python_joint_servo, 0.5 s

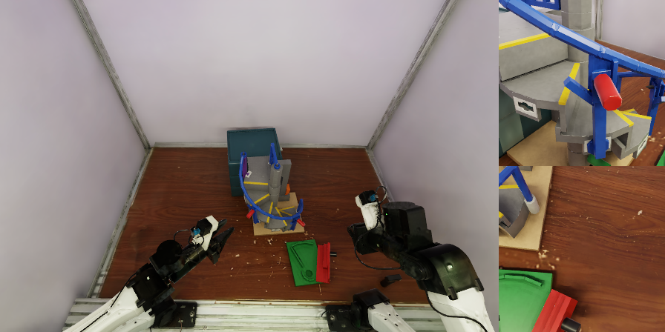R joints 14 41 64 -73 3 2, 184 -265 257, 64 12 -76, 20 -98 1, 34. L joints -47 27 16 8 -1 1, 195 108 225, 70 -71 -7, -71 -71 0, 29. Camera -110 35 874, 64 1 -77, 2 -100 0
right.servo_j([0.249, 0.707, 1.116, -1.276, 0.052, 0.033])
right.gripper.move(0.034)
left.servo_j([-0.822, 0.467, 0.273, 0.140, -0.009, 0.010])
left.gripper.move(0.029)

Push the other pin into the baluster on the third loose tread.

right.servo_j([0.196, 0.719, 1.109, -1.257, 0.025, 0.021])
left.servo_j([-0.822, 0.467, 0.273, 0.143, -0.009, 0.010])
